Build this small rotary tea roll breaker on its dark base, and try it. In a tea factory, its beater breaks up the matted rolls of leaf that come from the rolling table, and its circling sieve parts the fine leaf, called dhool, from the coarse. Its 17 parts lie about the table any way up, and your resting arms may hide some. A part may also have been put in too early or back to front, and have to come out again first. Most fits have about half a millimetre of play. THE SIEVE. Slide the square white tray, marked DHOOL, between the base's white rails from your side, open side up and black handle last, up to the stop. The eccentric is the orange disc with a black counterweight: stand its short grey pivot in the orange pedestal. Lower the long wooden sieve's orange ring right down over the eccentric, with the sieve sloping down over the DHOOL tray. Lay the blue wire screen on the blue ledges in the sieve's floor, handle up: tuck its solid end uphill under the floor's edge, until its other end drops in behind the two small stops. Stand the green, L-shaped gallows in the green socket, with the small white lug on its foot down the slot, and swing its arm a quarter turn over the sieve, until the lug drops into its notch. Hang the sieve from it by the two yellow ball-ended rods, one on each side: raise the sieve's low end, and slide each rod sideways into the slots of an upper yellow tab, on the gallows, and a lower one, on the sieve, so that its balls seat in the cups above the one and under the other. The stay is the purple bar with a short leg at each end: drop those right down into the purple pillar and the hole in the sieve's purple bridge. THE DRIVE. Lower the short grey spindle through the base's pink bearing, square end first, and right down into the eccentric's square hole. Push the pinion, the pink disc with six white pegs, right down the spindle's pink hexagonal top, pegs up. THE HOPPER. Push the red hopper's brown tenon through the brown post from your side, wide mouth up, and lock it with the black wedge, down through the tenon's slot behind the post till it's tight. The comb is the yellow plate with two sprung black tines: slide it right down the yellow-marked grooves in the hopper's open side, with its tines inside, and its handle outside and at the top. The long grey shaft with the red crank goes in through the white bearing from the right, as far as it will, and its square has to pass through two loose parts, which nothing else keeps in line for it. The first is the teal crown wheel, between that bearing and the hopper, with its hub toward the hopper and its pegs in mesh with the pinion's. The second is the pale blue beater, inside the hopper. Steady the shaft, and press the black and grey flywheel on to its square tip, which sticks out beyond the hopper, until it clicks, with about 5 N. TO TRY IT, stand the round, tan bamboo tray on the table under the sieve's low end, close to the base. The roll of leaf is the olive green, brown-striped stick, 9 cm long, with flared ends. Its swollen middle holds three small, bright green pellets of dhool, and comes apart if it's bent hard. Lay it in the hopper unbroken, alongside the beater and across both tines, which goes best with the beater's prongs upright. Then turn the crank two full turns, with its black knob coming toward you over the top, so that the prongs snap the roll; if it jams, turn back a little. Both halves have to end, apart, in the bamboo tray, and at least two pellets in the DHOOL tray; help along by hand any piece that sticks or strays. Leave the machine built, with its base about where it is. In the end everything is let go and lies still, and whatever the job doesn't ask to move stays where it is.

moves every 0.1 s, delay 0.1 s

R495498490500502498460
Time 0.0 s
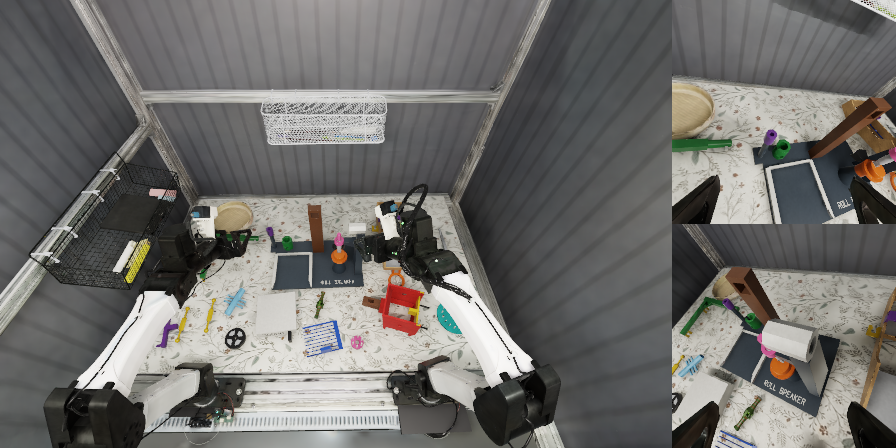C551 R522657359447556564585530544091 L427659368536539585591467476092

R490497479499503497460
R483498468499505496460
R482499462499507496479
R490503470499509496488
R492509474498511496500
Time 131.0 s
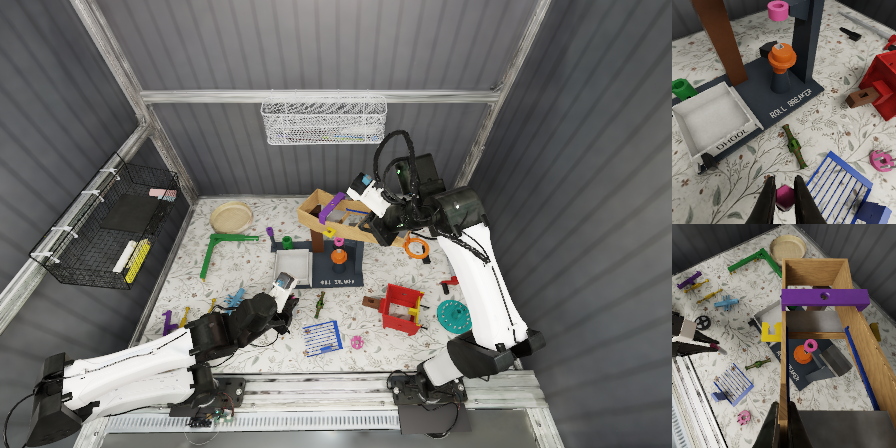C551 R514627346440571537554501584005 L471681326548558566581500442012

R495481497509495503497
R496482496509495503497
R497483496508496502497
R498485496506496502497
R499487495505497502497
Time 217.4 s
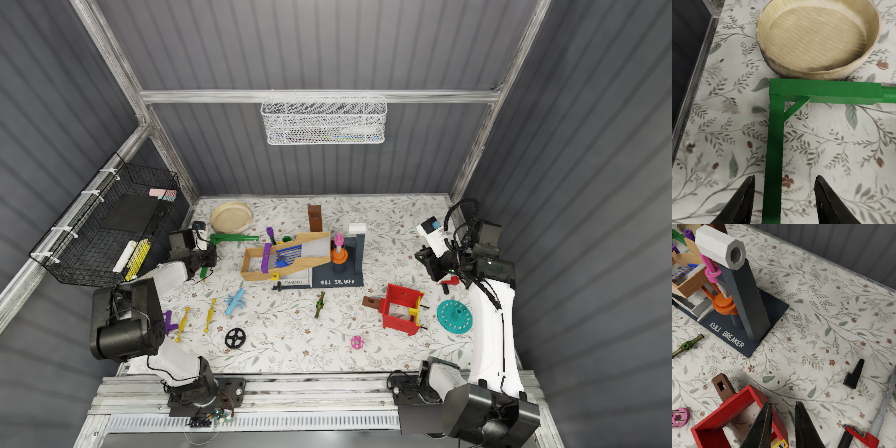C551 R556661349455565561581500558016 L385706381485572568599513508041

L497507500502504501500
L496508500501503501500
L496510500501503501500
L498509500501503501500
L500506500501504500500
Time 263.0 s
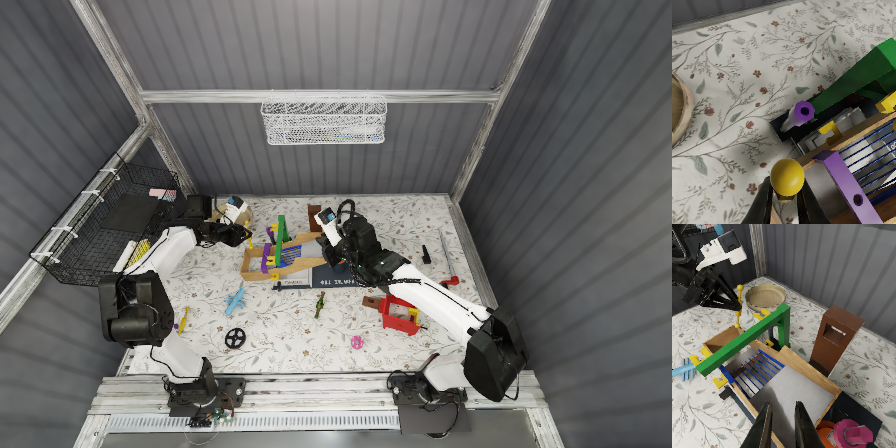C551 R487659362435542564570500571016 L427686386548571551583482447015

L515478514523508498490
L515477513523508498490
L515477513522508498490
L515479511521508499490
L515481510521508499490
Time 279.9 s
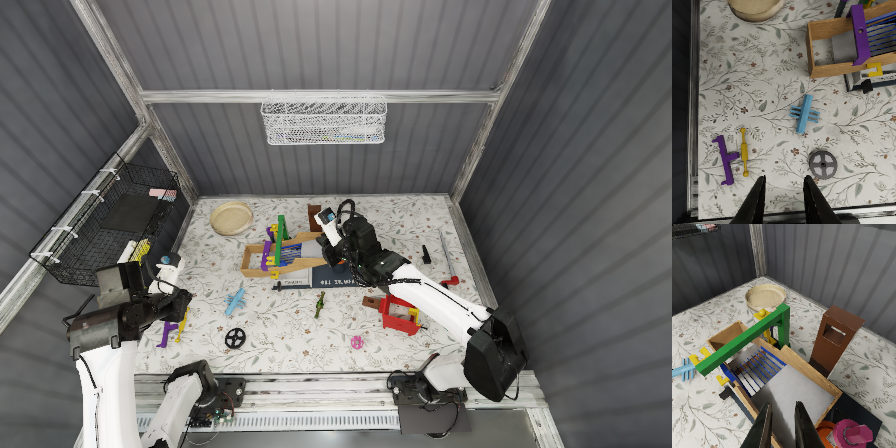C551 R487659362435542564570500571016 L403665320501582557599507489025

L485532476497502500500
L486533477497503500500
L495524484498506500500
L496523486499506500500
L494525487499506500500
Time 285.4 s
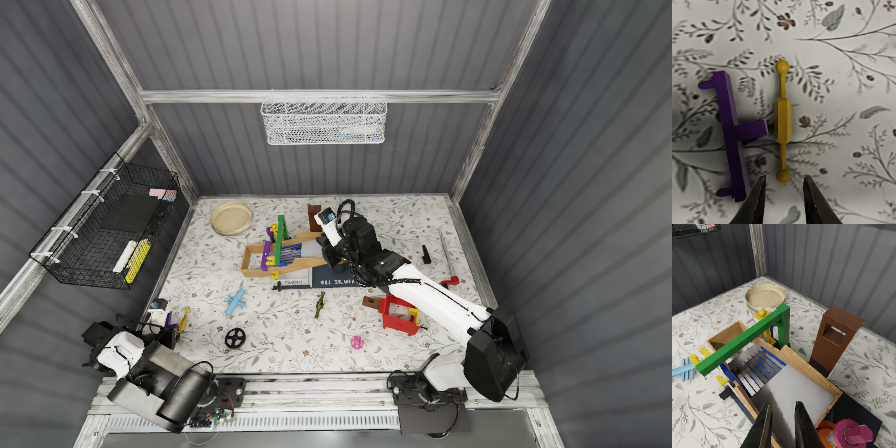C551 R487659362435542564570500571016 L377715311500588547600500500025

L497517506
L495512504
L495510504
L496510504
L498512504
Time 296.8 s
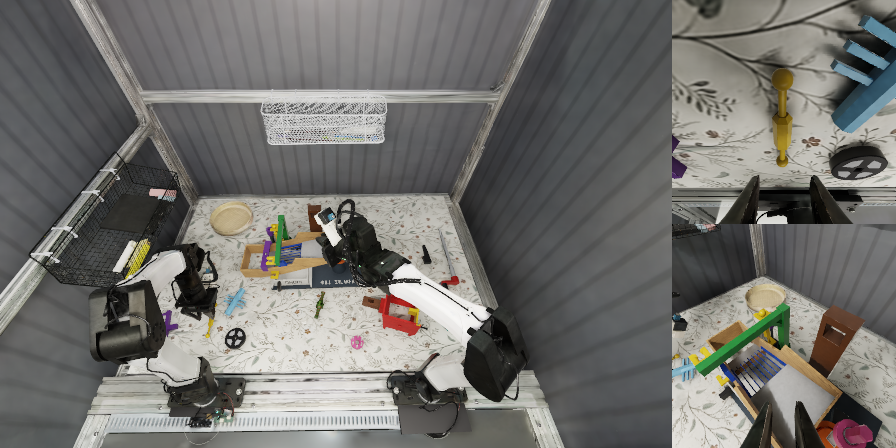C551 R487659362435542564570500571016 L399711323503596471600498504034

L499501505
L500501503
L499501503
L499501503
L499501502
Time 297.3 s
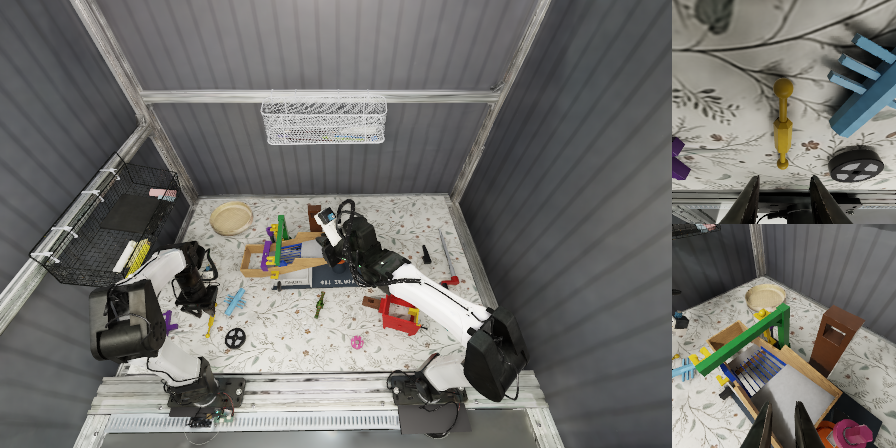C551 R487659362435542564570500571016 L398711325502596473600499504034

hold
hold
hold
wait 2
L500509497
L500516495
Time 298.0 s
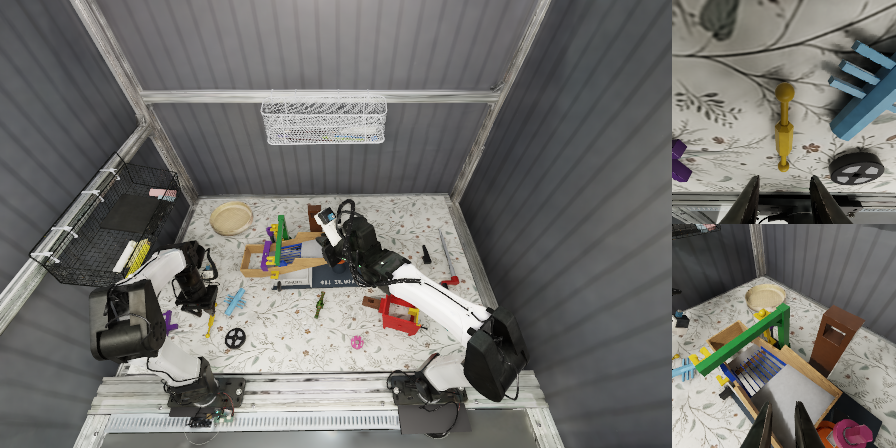C551 R487659362435542564570500571016 L398711325502597474600499504034

L500519494
L500519493
L499516496
L499514496
L499513496
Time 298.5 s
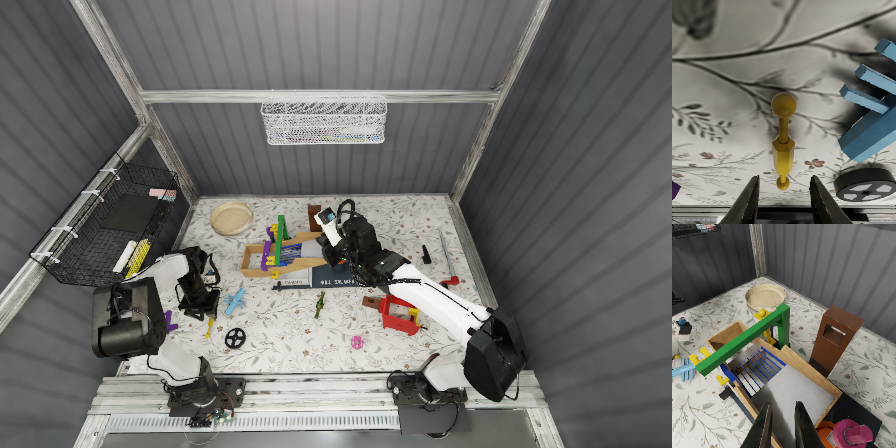C551 R487659362435542564570500571016 L398717324502596473600499504034

L500512496
L500512495
L500512494
L500509495
L499506496
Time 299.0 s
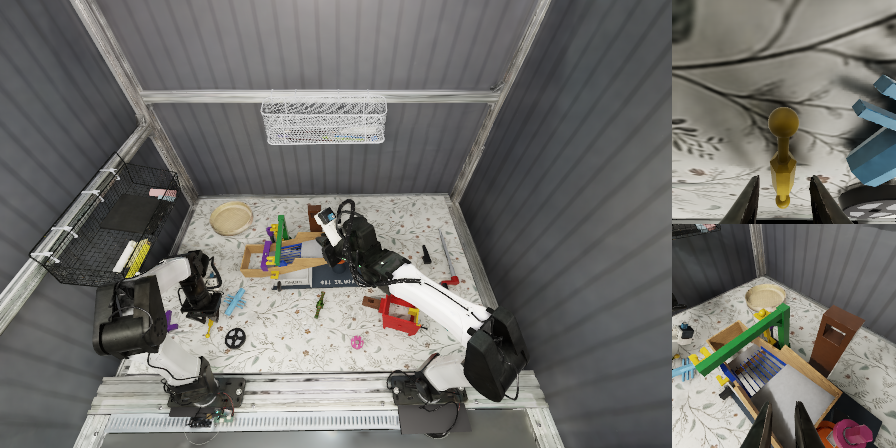C551 R487659362435542564570500571016 L399720323501597474600499504034

L499504497
L499503496
L500503495
L500502494
L500502495
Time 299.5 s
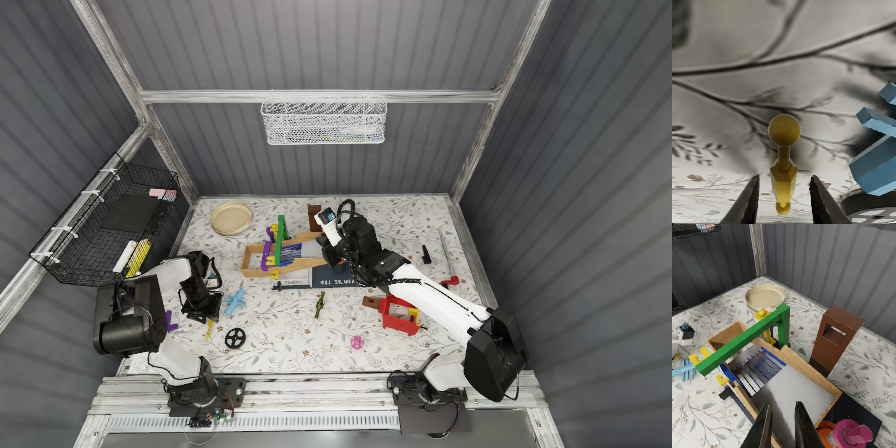C551 R487659362435542564570500571016 L399721323501597474600500504034

L500501497
hold
L500500499500501500466
L500500499500500500466
L500500500500500500485
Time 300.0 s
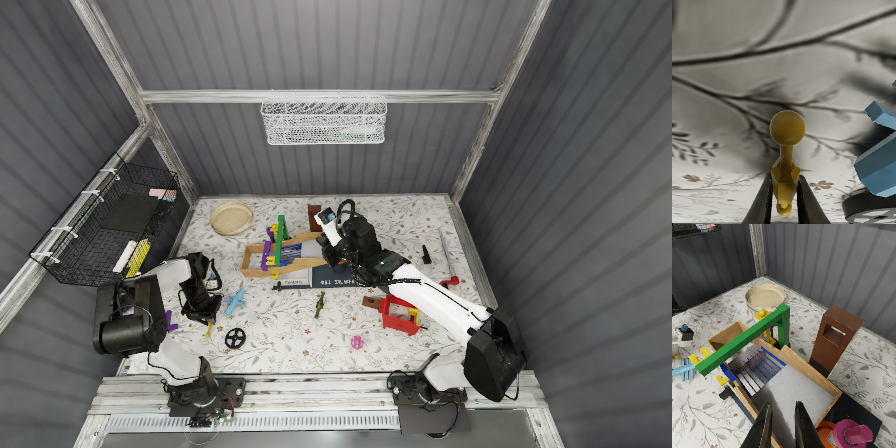C551 R487659362435542564570500571016 L398722322502596473600499504015

L500500500500500500485
L500500500500500500485
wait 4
R498503489501498501500 L500488500
R496505478503496503500 L500477500
R493510465504494505500 L500470500501500500490
R489509458505493506500 L500466502503500500490
R488504463506494508500 L501470501503500500490
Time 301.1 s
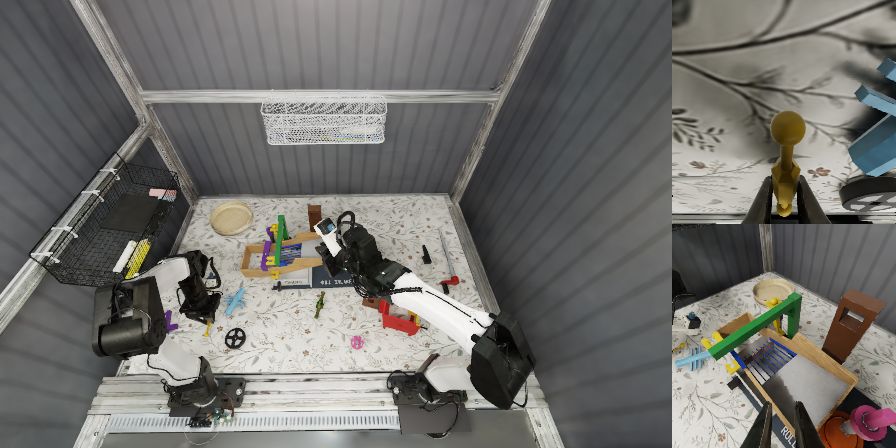C551 R486664355432542561567500575016 L398718323502596473600499503015

R487504467507495509500 L505474501508500500490
R486508469507496510500 L508476504514500500490
R489505477505497508500 L508480505514500500490
R487505481506496509500 L512481508517500500490
R486503485507496511500 L516482513520500500490
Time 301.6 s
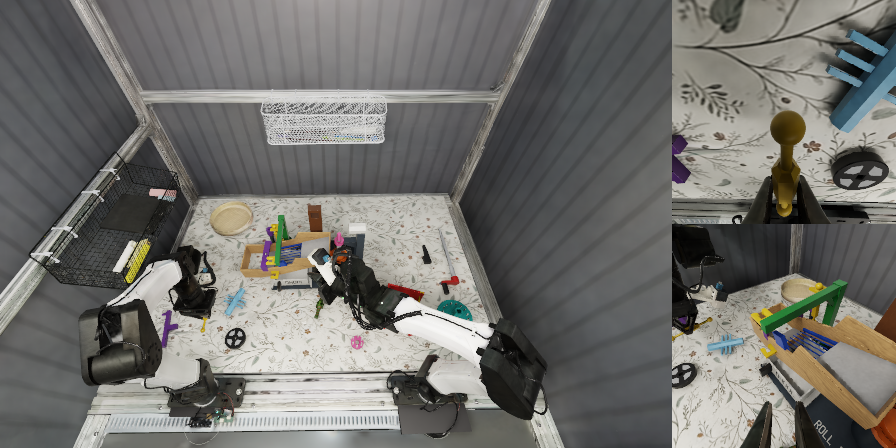C551 R481671340424534555559500581016 L399709323499599487600501503015

R484509488507494512500 L521480518525499500490
R483513493506493511500 L522476523529498500490
R485509504506493511500 L524475528530497499490
R486502508507492512500 L525475530530497499490
R490494506506493510500 L527475532530497498490
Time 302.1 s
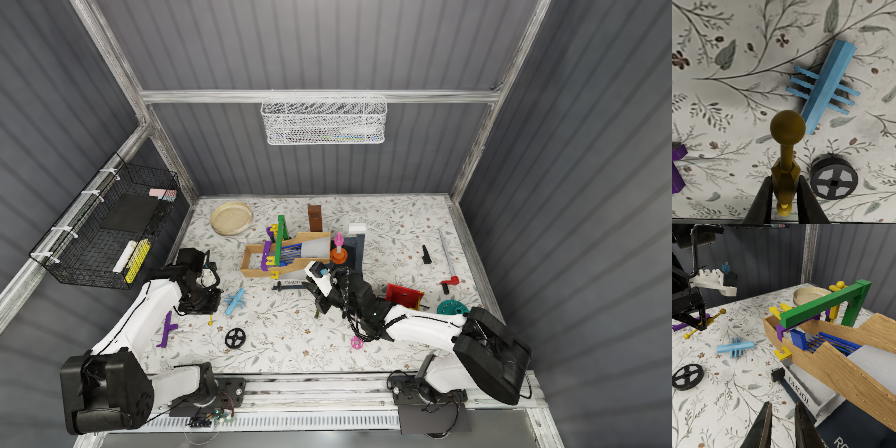C551 R476679339418525551553501585016 L407702328498599517600502500015

R494491502505495508500 L527474534531496498490
R496490497504496505500 L526473535532495498490
R498495496503497503500 L525472537533495499490
R499500497 L525472538533494499490
R499502497 L525471539534494498490
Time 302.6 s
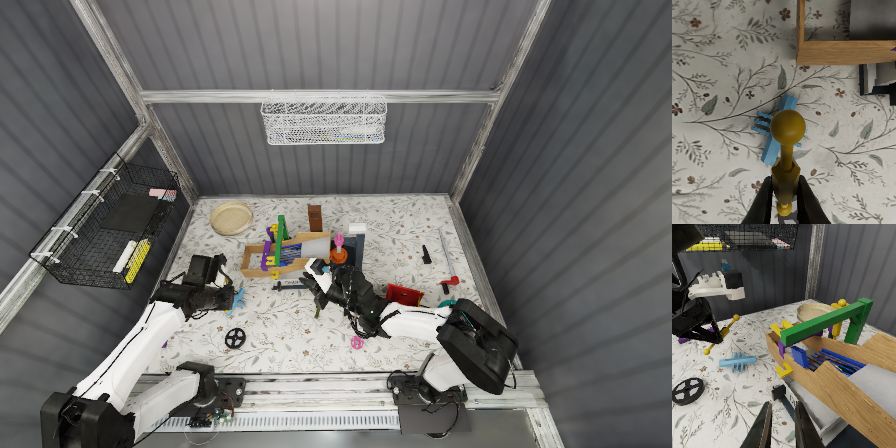C551 R474676340415517550550500586016 L418697336499589546600502498015

R500503498 L522472538533493498490
R500504499 L519471536533493497490
R500504499 L516471533531494496490
R500503500 L514470531529494496490
L513471528527495495490
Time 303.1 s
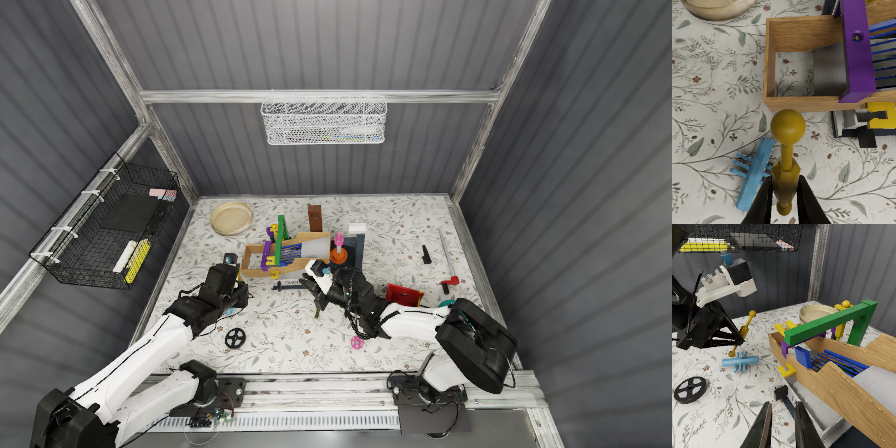C551 R474677339414517549549500587016 L425695343497573568600505499015

L513471525525496495490
L511474522523496495490
L511474520522496495490
L510475518521497495490
L510476517520497495490
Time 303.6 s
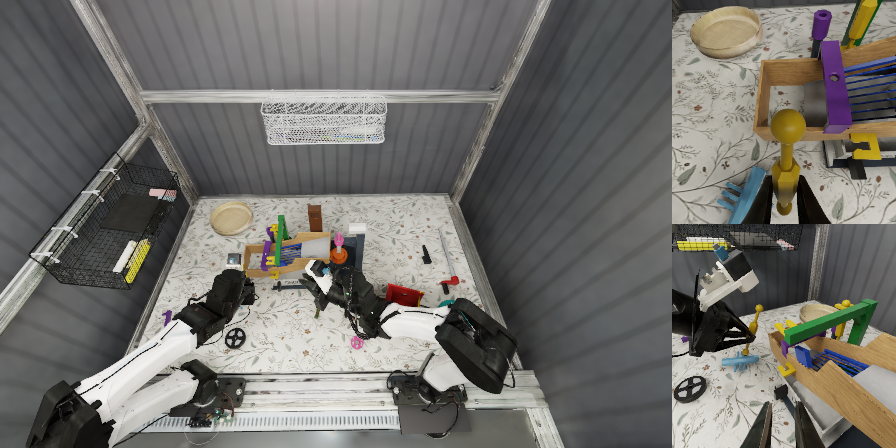C551 R474677339414517548549500587016 L429693348496559580600505501015

L509478516518497495490
L509478515517498495490
L508479513516498495490
L508479512516499495490
L508480511515499496490
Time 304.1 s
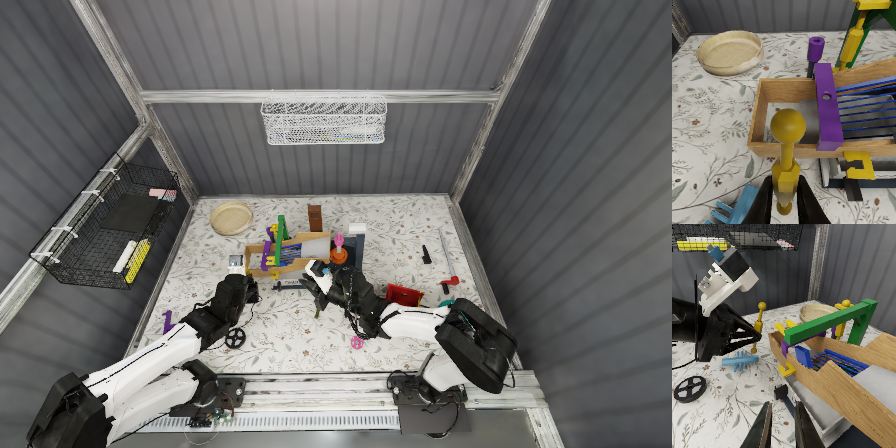C551 R474677339414517548549500587016 L430692350495550586600504503015

L508480511515499496490
L508480510515500496490
L508480510514500496490
L508480509514500496490
L508480509514500496490
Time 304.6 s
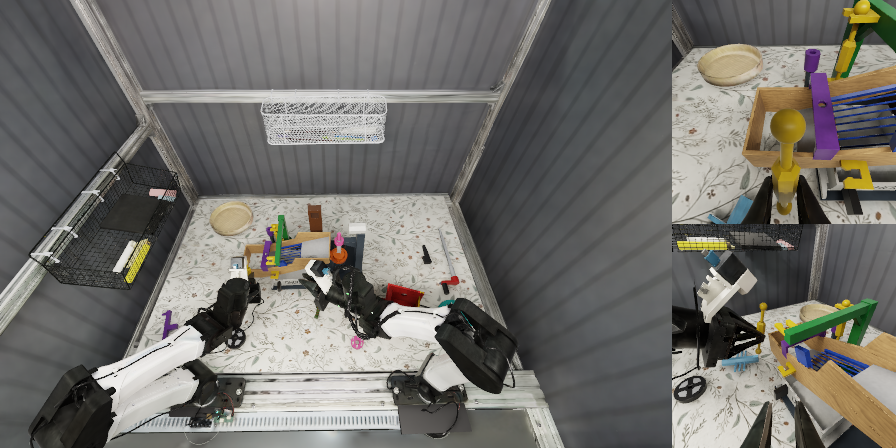C551 R474677339414517548549500587016 L431692352495543590600504504015

L507481508514500496490
L507480508514500496490
L507480508513500496490
L507479508513500496490
L507480507512500496490
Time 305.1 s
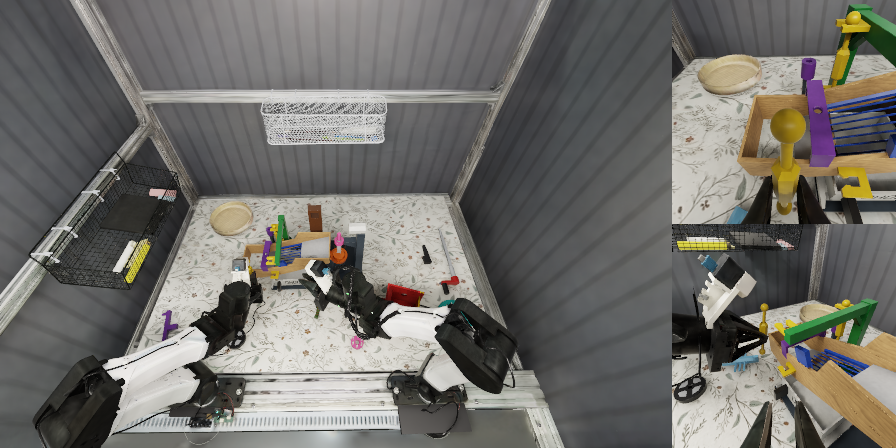C551 R474677339414517548549500587016 L432693353495537593600504504015

L507481506511500496490
L507482505510500496490
L507483505509500496490
L509488505509500496490
L512492506509500496490
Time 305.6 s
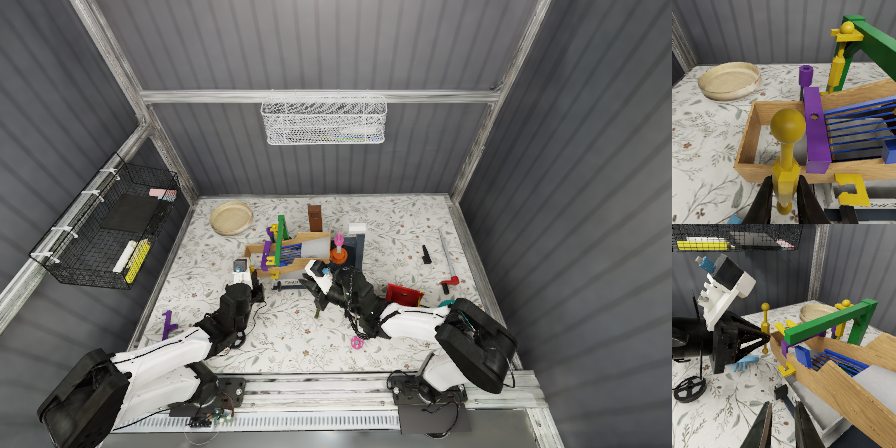C551 R474677339414517548549500587016 L433692353495533594600504504015

L511491505509500496490
L510488505509500495490
L509484506509499494490
L510486506509499494490
L511489505508500495490
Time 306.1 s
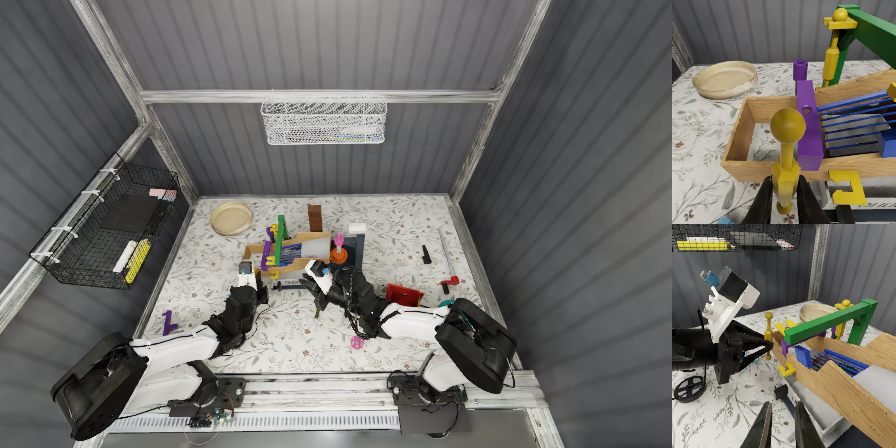C551 R474677339414517548549500587016 L436696354495532595600505503015

L511489505508500494490
L510488505508499494490
L508486505507499494490
L506485504507499494490
L505483504507499493490
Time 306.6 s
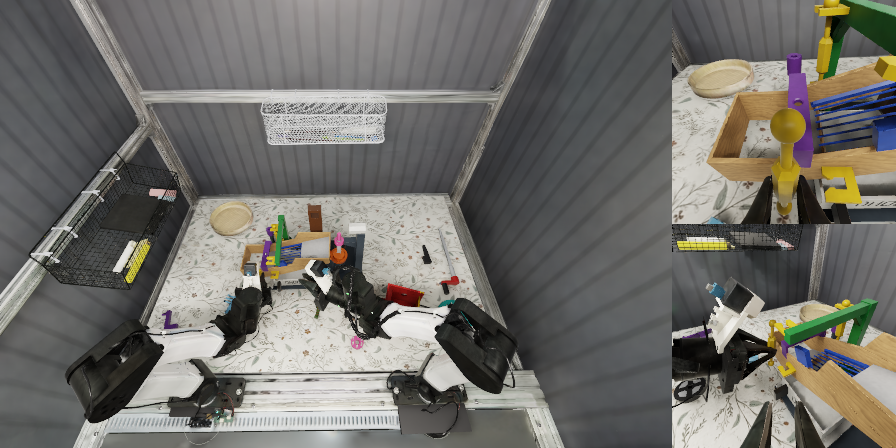C551 R474677339414517548549500587016 L437698354495532595600507503015

L506483504507500493490
L506484504507500493490
L506484504507500493490
L505486503506500494490
L503490502504500496490
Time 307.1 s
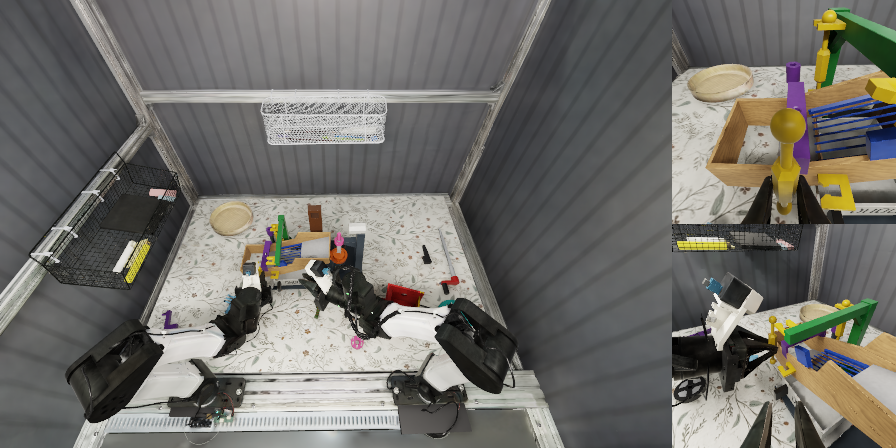C551 R474677339414517548549500587016 L438695355496528596600503503015

L502494501502500498490
L501496501
L501497501
L500498501
L500498501
L500498501
L500498501
L500498501
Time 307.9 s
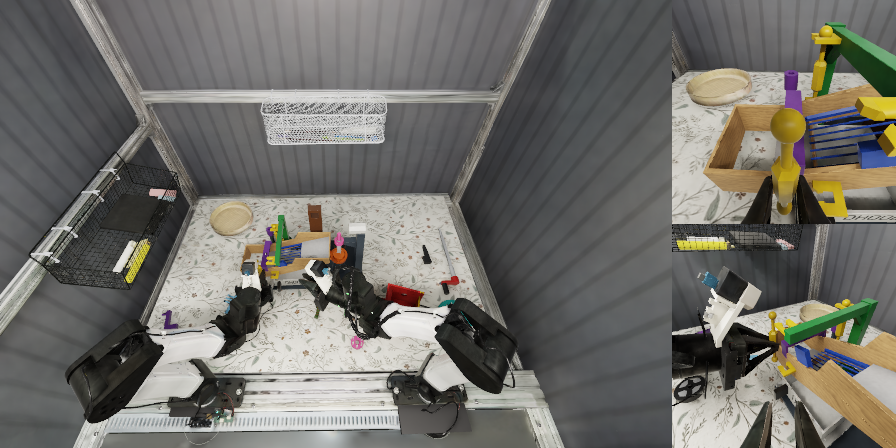C551 R474677339414517548549500587016 L439694355496526596600501504015

hold
hold
hold
hold
hold
hold
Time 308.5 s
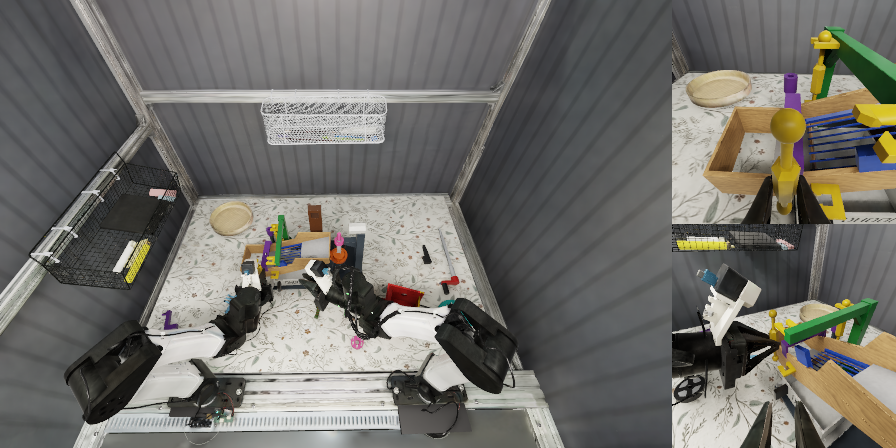C551 R474677339414517548549500587016 L439694355496526596600500504015

hold
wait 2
L503502500501500500490
L505504500
L506505501502499500490
L507506501503498500490
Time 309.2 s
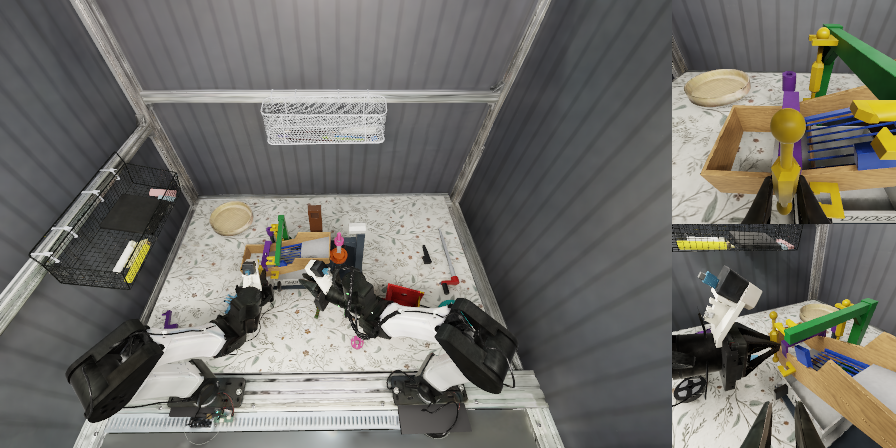C551 R474677339414517548549500587016 L440695355497527596600501503015

L506504502504498499490
L505502502504497499490
L505500502505497498490
L505501502505497498490
L503500502504498499490
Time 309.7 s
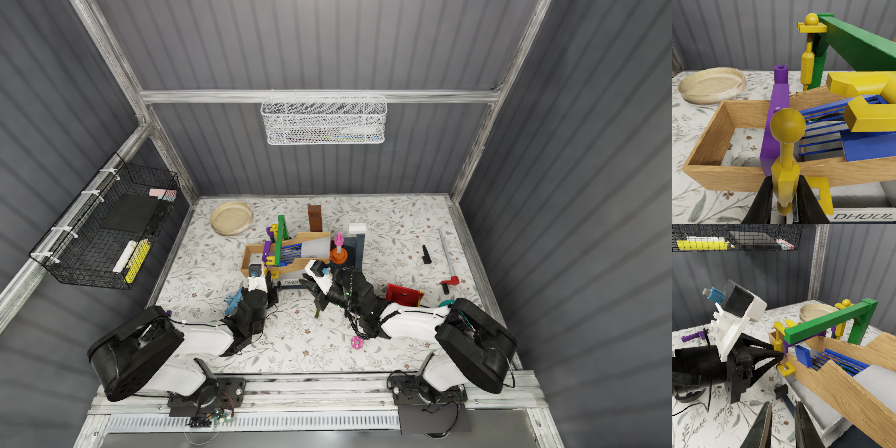C551 R474677339414517548549500587016 L443698356497525597600502503015

L500498501503498499490
L499496501503498498490
L499498500502498499490
hold
hold
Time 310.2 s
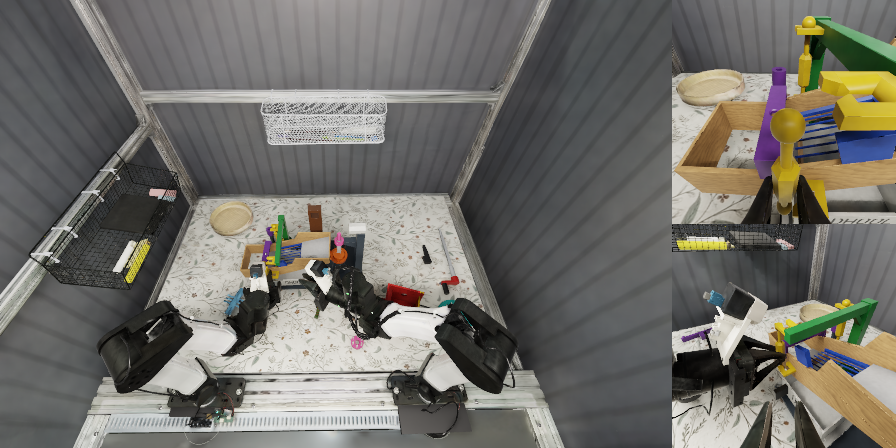C551 R474677339414517548549500587016 L444697356496523597600500504015

hold
hold
hold
hold
hold
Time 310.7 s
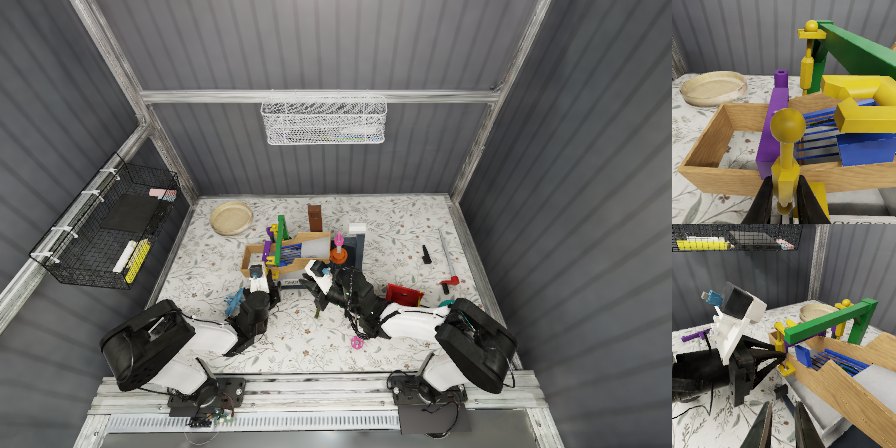C551 R474677339414517548549500587016 L443697356495522597600500505015

hold
L502501500500500499490
L505501500500500498490
L507501500500500496490
L508499501500500495490
L507499501500500494490
L507500501500500495490
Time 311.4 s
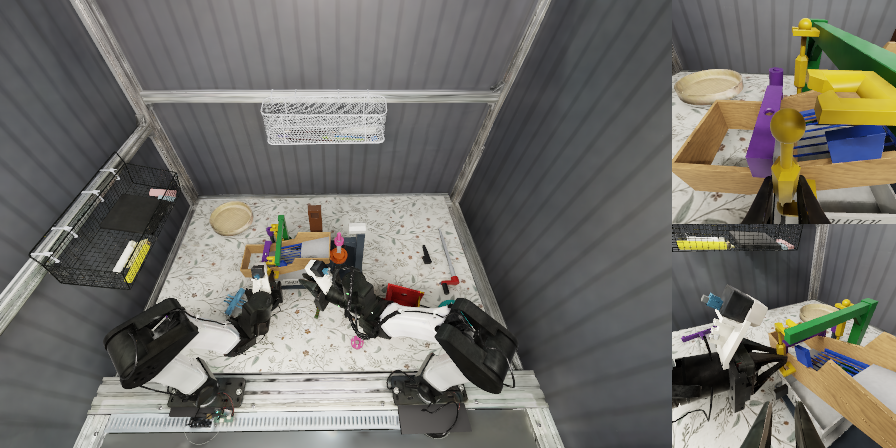C551 R474677339414517548549500587016 L446697356496522598600497505015

L507502501500500495490
L510502501500501495490
L506498500500501492490
L501494500500501489490
L498492500499501490490
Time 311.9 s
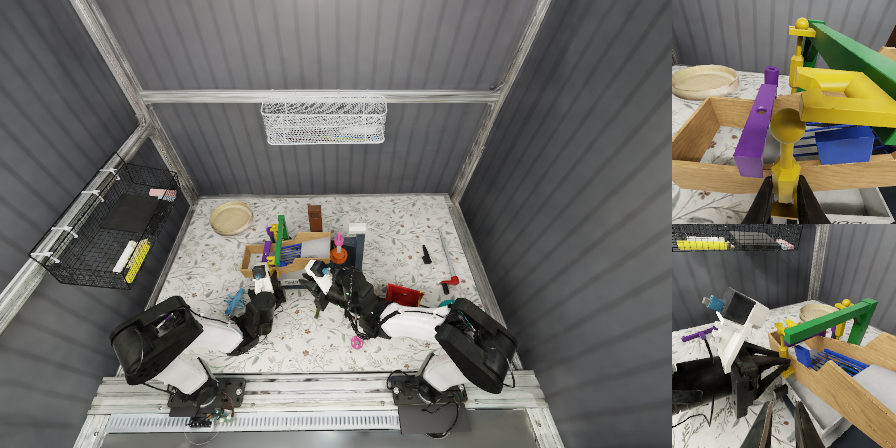C551 R474677339414517548549500587016 L448698356497522598599490505015

L498491499499501492490
L498493499498501496490
L499496498496501499490
L499495499496501499490
L499494499497501499490
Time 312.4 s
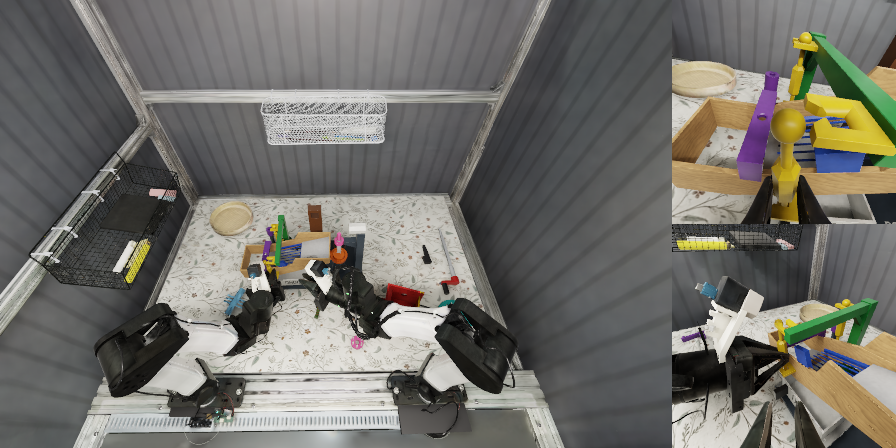C551 R474677339414517548549500587016 L447695355499523597599485505015

L500493500497501499490
L500491500
L499490500498501499490
L499488501
L499489501
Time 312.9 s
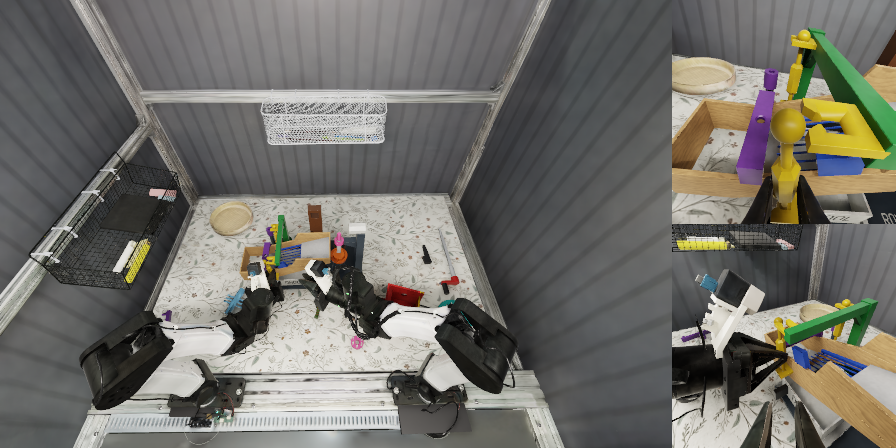C551 R474677339414517548549500587016 L447694354500527596599486504015

L499490502
L499491502
L499491503
L499490503
L499490503
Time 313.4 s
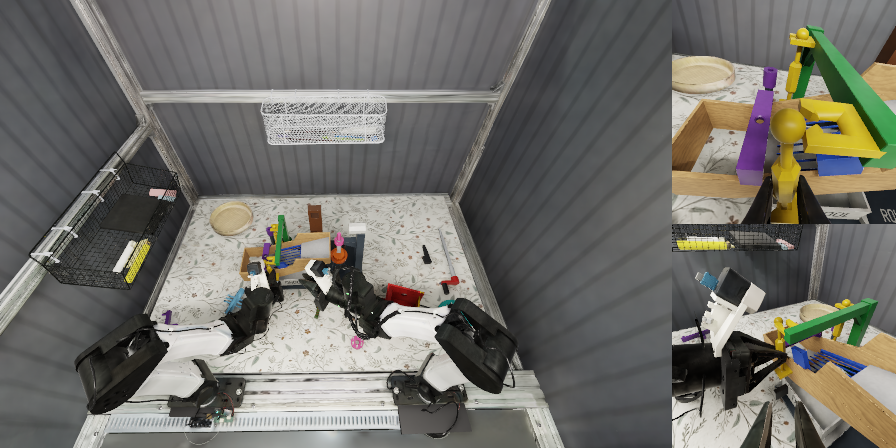C551 R474677339414517548549500587016 L447694354500528596599486504015

L499490503
L499492502
L500495501
L501497501
L501498501
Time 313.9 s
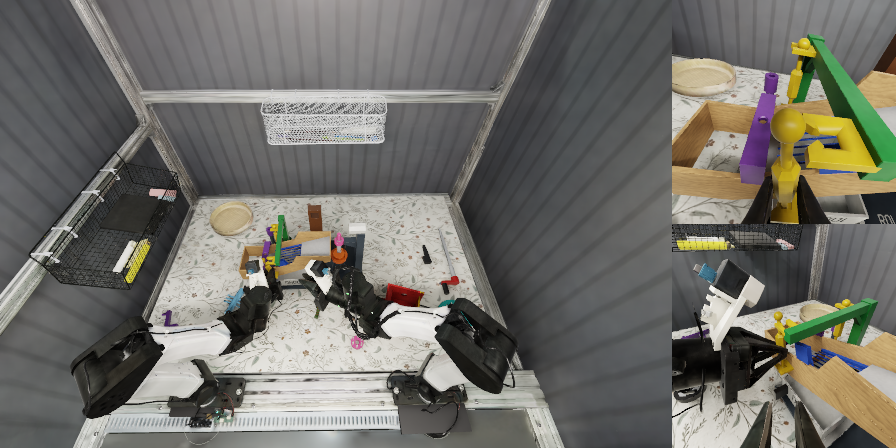C551 R474677339414517548549500587016 L447692355500527596599485504015

L501498501
L501498501
L501498501
L501498501
L501498500
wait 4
L502497501500500502490
L502496501500500505490
L503497501499500509490
L503500500499500512490
L504502499498500515490
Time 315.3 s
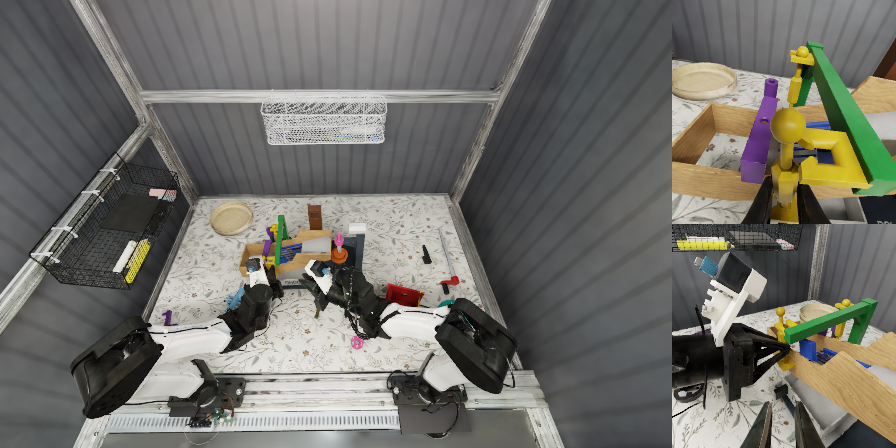C551 R474677339414517548549500587016 L447690356498526597599487506015

L504504498498501516490
L505506498497501517490
L505508498497501518490
L504509498497501515490
L503509498497501512490
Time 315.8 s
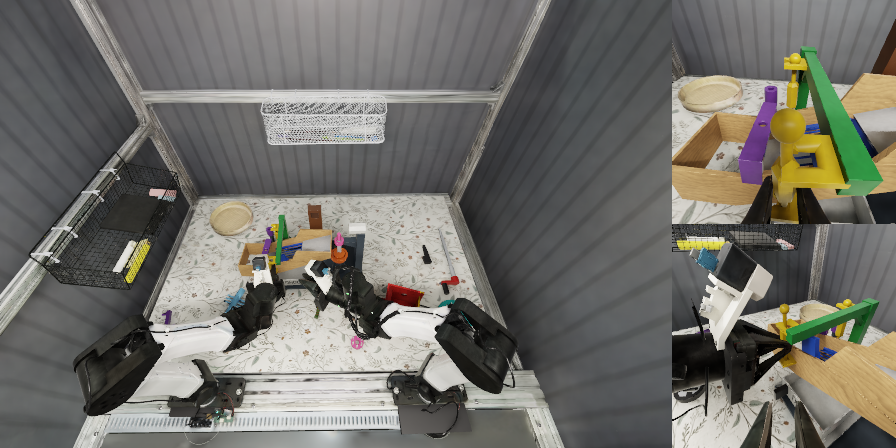C551 R474677339414517548549500587016 L448688356494524597600500506015

L503510498496502509490
L502509499496501507490
L502509499497501507490
L502509498497501506490
L501509498497501505490
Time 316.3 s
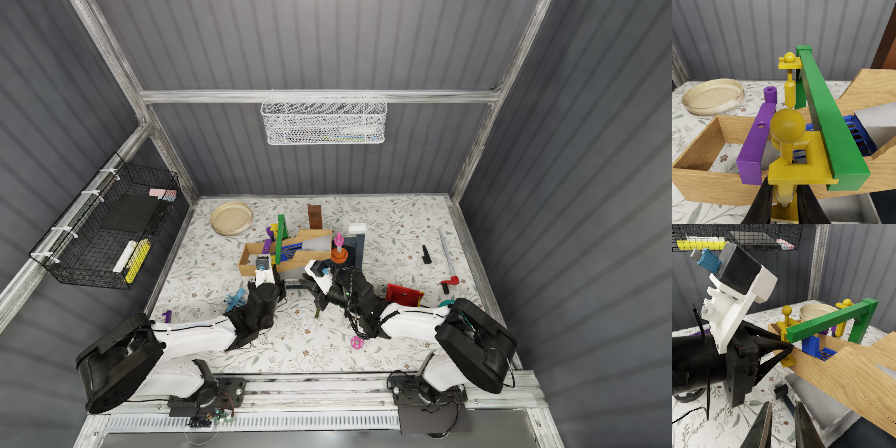C551 R474677339414517548549500587016 L449689356493525597600505506015

L500506499498501503490
L500504499
L500503499
L499503499
hold
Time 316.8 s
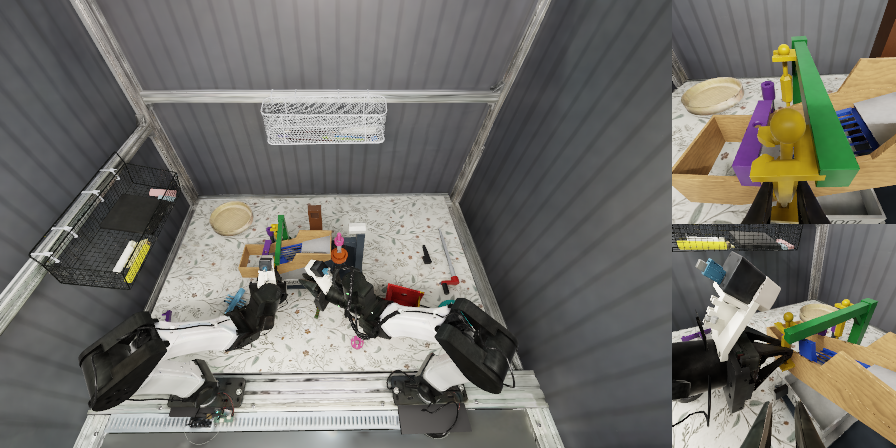C551 R474677339414517548549500587016 L449690356494526596600507505015

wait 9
L499504500
L499507500
L499506500
L499507501499500499490
L499506501
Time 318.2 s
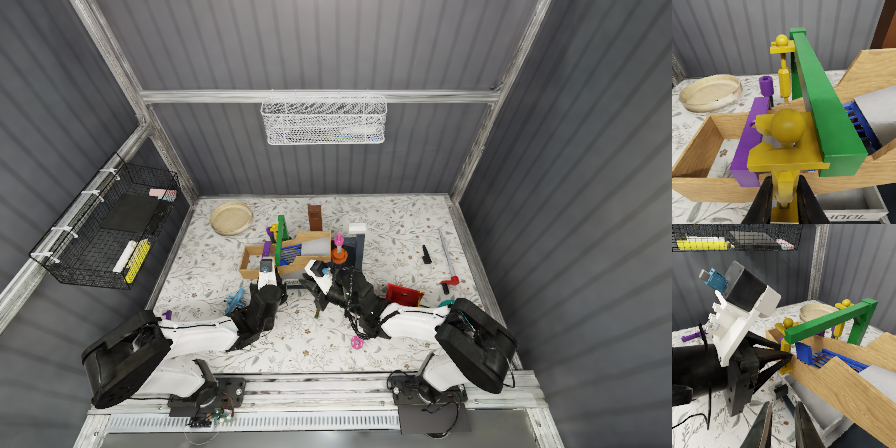C551 R474677339414517548549500587016 L449692355494527596600508504015

L499506501
L500506500499500499514
L500506500499500499510
L500506500499500499508
L499506500
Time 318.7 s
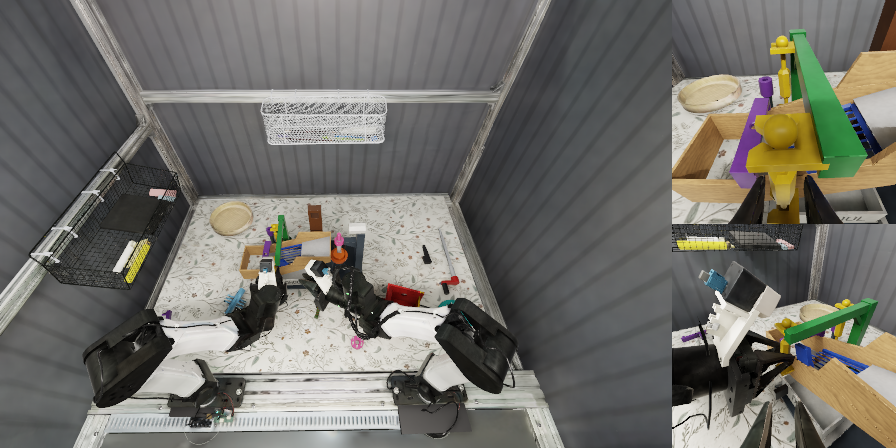C551 R474677339414517548549500587016 L450692355495526596600507504025

L499507499
L498507499
L498506499
L498504499
hold
